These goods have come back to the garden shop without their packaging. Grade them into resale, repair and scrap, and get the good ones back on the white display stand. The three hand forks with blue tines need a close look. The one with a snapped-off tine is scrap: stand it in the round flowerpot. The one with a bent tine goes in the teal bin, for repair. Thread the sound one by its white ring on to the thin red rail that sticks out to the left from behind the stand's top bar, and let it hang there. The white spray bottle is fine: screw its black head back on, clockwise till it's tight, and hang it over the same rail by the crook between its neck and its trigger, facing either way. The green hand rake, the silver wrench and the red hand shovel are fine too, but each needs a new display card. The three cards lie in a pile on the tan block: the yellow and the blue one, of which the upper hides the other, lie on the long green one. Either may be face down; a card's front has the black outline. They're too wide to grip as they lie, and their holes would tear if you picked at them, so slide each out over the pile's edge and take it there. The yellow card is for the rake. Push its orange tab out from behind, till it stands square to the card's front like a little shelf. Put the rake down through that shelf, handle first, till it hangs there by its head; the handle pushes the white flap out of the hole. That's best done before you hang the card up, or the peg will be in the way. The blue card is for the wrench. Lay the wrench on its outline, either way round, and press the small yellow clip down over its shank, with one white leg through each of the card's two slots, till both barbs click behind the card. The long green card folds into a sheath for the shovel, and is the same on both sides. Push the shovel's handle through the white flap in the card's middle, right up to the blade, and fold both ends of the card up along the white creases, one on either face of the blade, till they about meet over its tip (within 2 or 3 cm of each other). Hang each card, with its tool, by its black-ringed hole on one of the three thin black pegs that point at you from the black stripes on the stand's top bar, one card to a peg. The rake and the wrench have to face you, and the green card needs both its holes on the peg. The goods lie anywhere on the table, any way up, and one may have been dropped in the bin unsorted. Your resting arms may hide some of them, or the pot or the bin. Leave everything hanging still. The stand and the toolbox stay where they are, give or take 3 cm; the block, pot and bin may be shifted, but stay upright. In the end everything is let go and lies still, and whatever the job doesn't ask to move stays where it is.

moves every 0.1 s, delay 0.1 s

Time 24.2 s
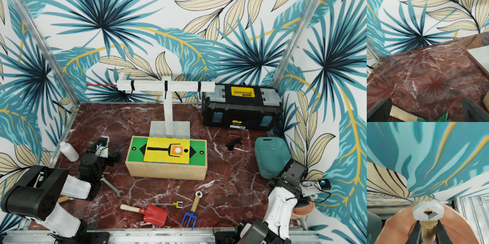C552 R621690313578562499499499400019 L415701378509525597597522486095

R499509502
R498509501
R497510501499498502490
R496510501498498503490
R495510501498498503490
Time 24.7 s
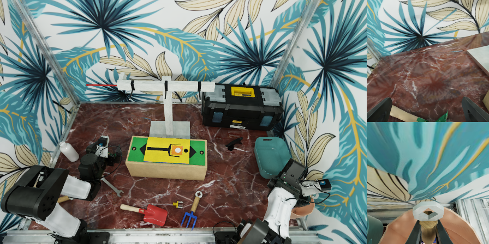C552 R622690313580560499498501400019 L415701378509525597597522486095

R495510500498498504490
R495510500498498504490
R495510500498498504490
R495510500498498504490
R495509500498498503490
R495508500498498503490
R495508500498498503490
R495508500498498504490
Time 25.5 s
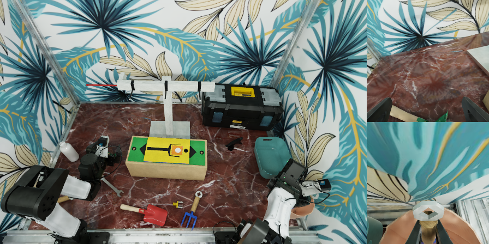C552 R622690313581559499498501400019 L415701378509525597597522486095

R495508500498498504490
R495507500499498504490
R495506499499498503490
R496506499499498503490
R496507499498498504490
R496508499498498504490
R495508499498498504517
R496507500499498504517
R496507500499499503515
R506488503502501496500
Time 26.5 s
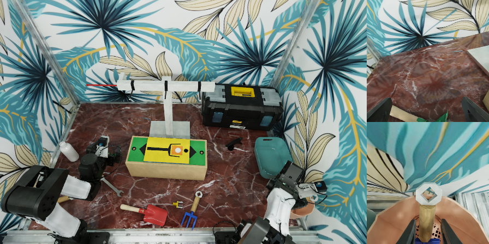C552 R618696312575566499502496400034 L415701378509525597597522486095

R512478505505503491500
R512477505505503491500
R512478505505503491500
R510481504504503492500
R507488502502502495500
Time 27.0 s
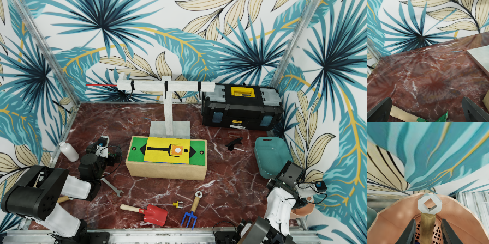C552 R619694313576565500501498400035 L415701378509525597597522486095

R503495500
hold
hold
hold
hold
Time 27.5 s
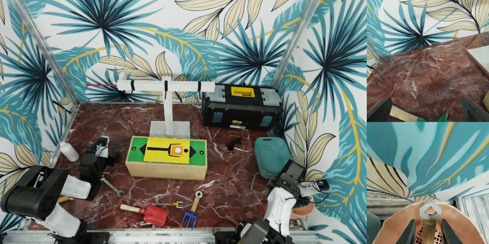C552 R621692313579562499500499400035 L415701378509525597597522486095

R490492500 L502497502495502496500
R482482500 L504494503490504492500
R476472498 L506489502487506489500
R475471493499502502500 L506488499484506486500
R480475488496502503500 L508498489478507486500
R484480486494502504500 L510503482474507486500
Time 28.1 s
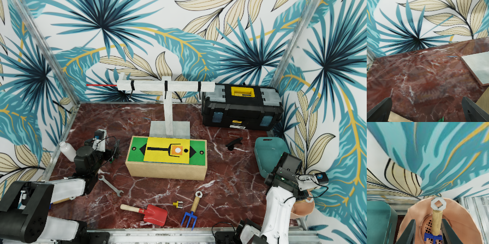C552 R615680317580559505503504400035 L417694380515530594597512481095

R479489488491495505500 L513502474473508486500
R472496493489488506500 L515500469472508487500
R456501498486476508500 L518498461472508488500
R446502502483468509500 L520496456471508489500
R437502505480461511500 L523493450471509492500
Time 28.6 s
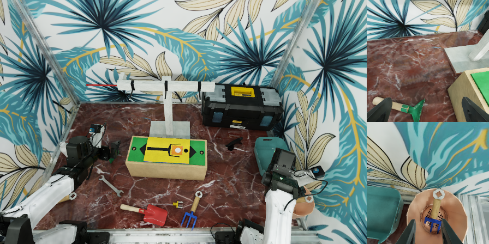C552 R605672317578561514518500402035 L423689372529548583595492471095

R434504505478458511500 L527491446470510494500
R432506503477457511500 L529489442470512498500
R432507501476457510500 L528488439469512501500
R433507499476457509500 L524488438468513508500
R434507499476458508500 L520488438468514514500
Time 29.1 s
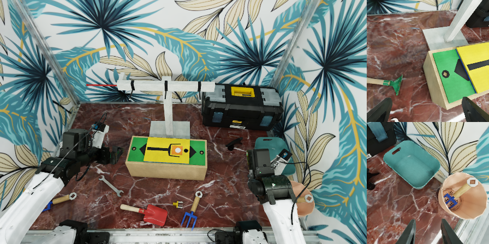C552 R578667323554572544570491430035 L434679355541567561590480461095

R435506499477457508500 L513490443469515521500
R435505500477457508500 L504495447470515527500
R434503501478455507500 L495499456475512527500
R432502502479453507500 L489501463480510524500
R430502502479452507500 L485505472486505518500
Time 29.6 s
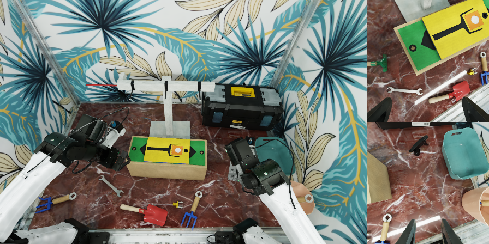C552 R553664327520585549597488480035 L444671338535589530584485448095

R430502501480451508500 L486505480491503512500
R435502500481454507500 L488504487495501508500
R440502498483457507500 L492502492497501505500
R453501495486466507500 L494501494498501504500
R465502492488473505500 L495500495498501503500
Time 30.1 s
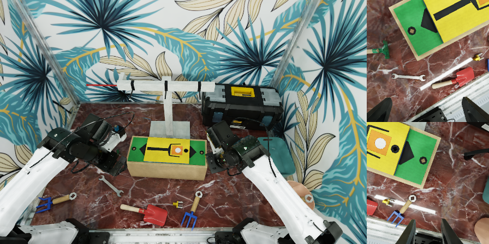C552 R530662332491593536594496534035 L440672333526594522584489446095

R480505489490482503500 L496500496
R489506488492488502500 L498499498
R494506488493493501500
R496506488493495501500
R497506489493496501500
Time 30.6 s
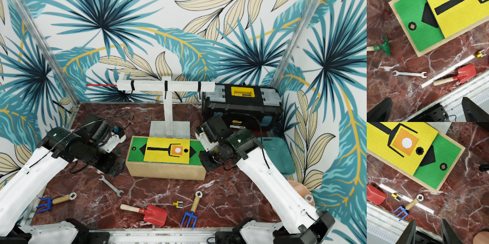C552 R524661333483594530587500549035 L439672332524595520584490446095

R497506490494496501500
R498505492495497500500
R499505495496499500500
R500504497
R500502498
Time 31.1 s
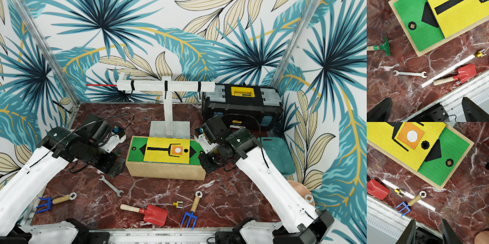C552 R523662330481595525586503551035 L439672332524595520584490446095

hold
hold
hold
L492505499499492499494
L485509497498485498494
L472518493496472497486
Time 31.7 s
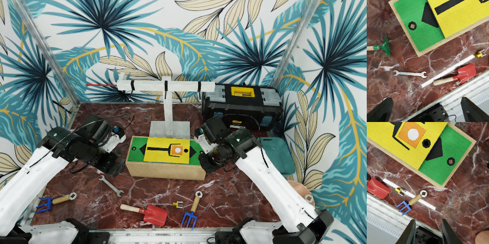C552 R523662330481595524586504552035 L439673332524595520584490447091

L460524490495462496489
L454526489495454496484
L453527490495451495489
L453528490494450495483
L453529490494450495489
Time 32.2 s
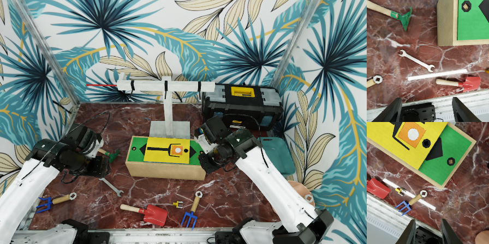C552 R523662330481595524586504552035 L423681327517596523599484493067

L454529490494450495483
L454529489494451495489
L455529488495451495491
L456529488495452495500
L457529487495452495500
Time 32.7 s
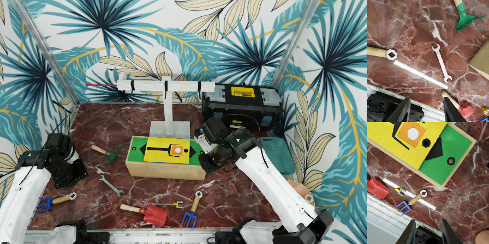C552 R523663330481595524586504551035 L405692323507597522581482555046

L457529488495452495500
L457531488494452495500
L457532487493452495500
L457532487494452495500
L456531487494452496500
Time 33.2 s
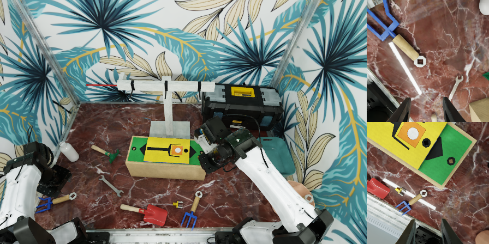C552 R523663330481595524586504551035 L387702319500599516532485593045

L459530487494454496500
L462528487494457497500
L471522488495466498500
L479515490496474499500
L489508493498484500500
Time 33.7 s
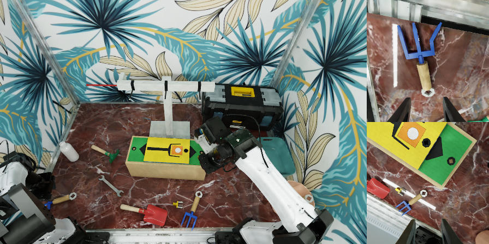C552 R523663330481595524586504551035 L373712316499600509481491598045

L494504495498490501500
L498501495498494501500
L499501494498495500500
L500501494498496500500
L500501494498496500500
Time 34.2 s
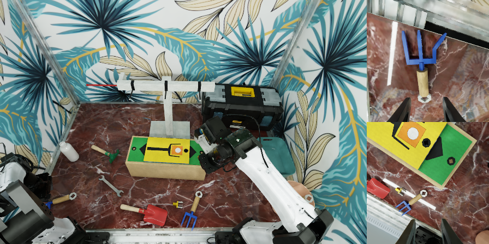C552 R523663330481595524586504551035 L371714316498600509472491596045

L500501494498497500500
L501501495
L502501496
L502501497
L503501497
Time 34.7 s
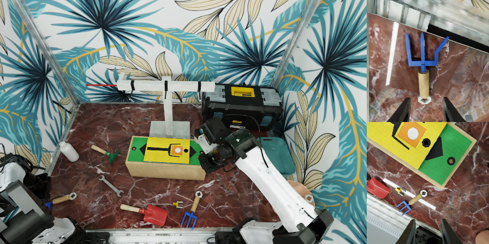C552 R523663330481595524586504551035 L370714316497600508469492595045

L503501497
L503501498
L502501498
L502501498
L502501499
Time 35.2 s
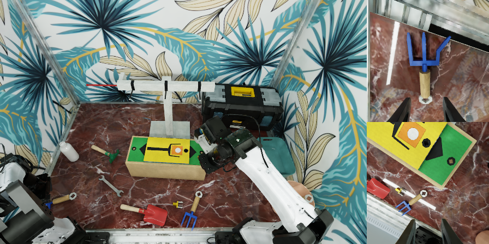C552 R523663330481595524586504551035 L371714315497600507469492595045

hold
hold
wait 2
L500511500
L500521500499500500500
L499520501
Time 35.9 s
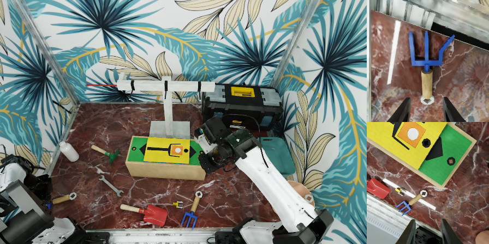C552 R523663330481595524586504551035 L372715314498600506469494595045

L496520505
L494519507
L495520506500500501500
L496518505
L496515506
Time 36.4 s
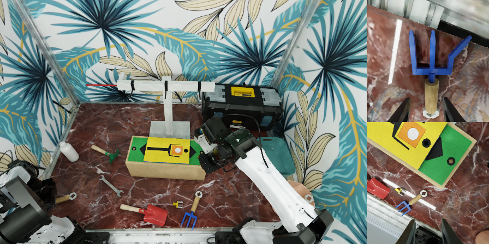C552 R523663330481595524586504551035 L372723313500600505469496595045

L496513505
L496512505
L497512504
L497512504
L498511504
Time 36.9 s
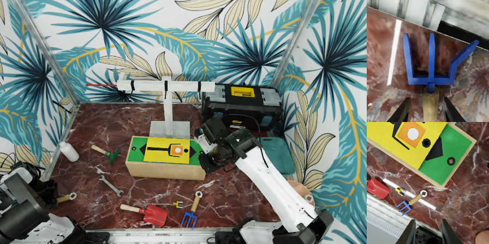C552 R523663330481595524586504551035 L372726313499600505468495595045

L497509504
L498506504
L498505503
L499504503
L499504503
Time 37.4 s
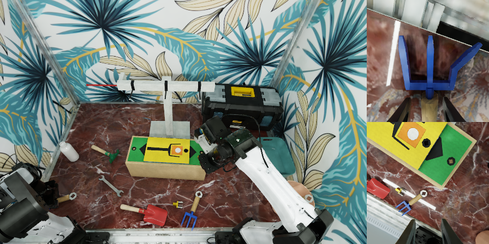C552 R523663330481595524586504551035 L371728314499600505468495595045

L499504503
L499503502
L499502502
hold
hold
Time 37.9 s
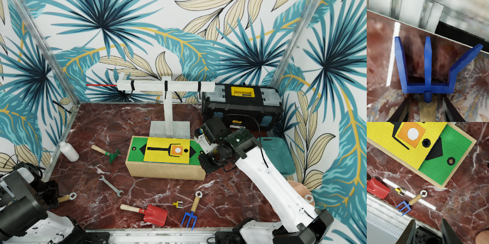C552 R523663330481595524586504551035 L371729314498600505469495595045

hold
hold
L500500500500500500460
L500499500500500500460
L500500500500500500476
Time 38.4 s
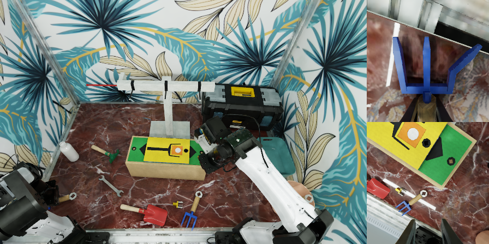C552 R523663330481595524586504551035 L371729314498600505469495595022

L500500500500500500482
L500500500500500500481
L501500500500500500481
L501500500
L500499500
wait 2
R492494501500496506500 L501487500
R483487502500492513500 L501474501
R469475504500486525505 L506463504504503500490
R457463506501482534505 L509457509508505501490
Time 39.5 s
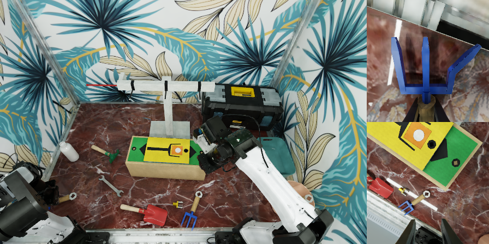C552 R521662330475594522584510554036 L372726314499600505469495595019

R448452507502478541507 L525459514514511500490
R441448506502475545505 L539463518519516498490
R438448506502473547500 L553462524526523497490
R438447506502472549500 L562461525530527496490
R440445505502472549500 L566460526533530494490
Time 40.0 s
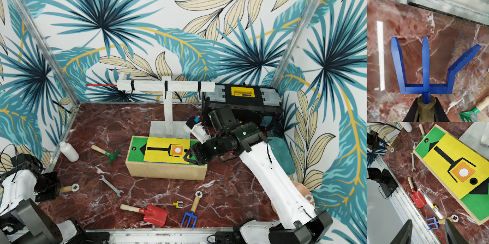C552 R506648332431572511557544570044 L381711321496596527485473595019

R444444505503473549500 L566458527535531494490
R454453503502477541500 L564457527535532494490
R463461502501481534500 L564456527536533494490
R468472500501487523500 L561452527537533494490
R469482498501491515500 L560449527539533494490
